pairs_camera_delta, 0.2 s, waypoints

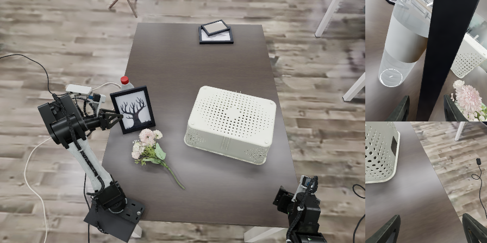R 394 255 831, 32 -30 90, 93 31 -22, 80. L -278 -28 1019, 87 -26 43, 49 30 -82, 46. Camera 929, -1 -55 -84

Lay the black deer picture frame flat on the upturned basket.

R: grip=-1 | L: position x=+4 y=-17 z=-8 rotation rx=+3.1 ry=-0.7 rz=-0.8 grip=+1
